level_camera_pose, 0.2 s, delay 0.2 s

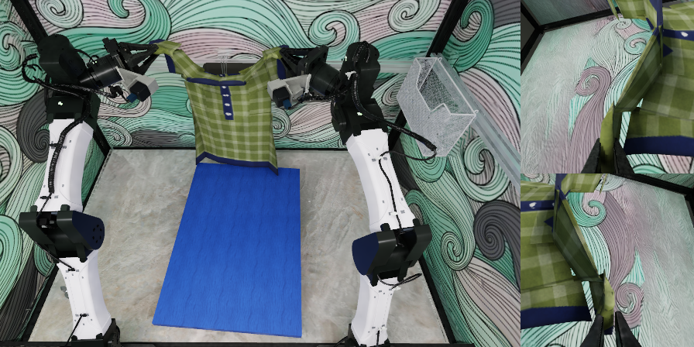R 57 338 629, -74 -13 66, -4 -97 -24, 11. L -240 342 650, 84 -14 53, 3 98 21, 11. Camera 885, 1 77 64, 100 -1 0
R514585407426487566496403476011 L440586413584486553503598521011

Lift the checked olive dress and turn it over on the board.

R514585407426487566496403476000 L440585412584485553503597522000
